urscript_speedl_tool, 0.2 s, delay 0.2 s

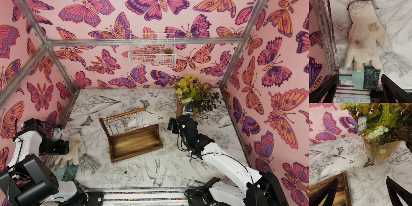R 127 696 449, -6 52 85, 98 21 -5, 95. L -504 777 319, -5 99 12, 100 5 2, 84. Camera 885, -1 77 63, 100 1 0

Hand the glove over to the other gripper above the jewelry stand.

speedl(in_tool([0.000, 0.000, 0.000, 0.00, 0.00, 0.00]), a=5) # right
rq_move(1) # right
speedl(in_tool([-0.012, -0.021, 0.017, -0.05, -0.10, 0.09]), a=5) # left
rq_move(31) # left
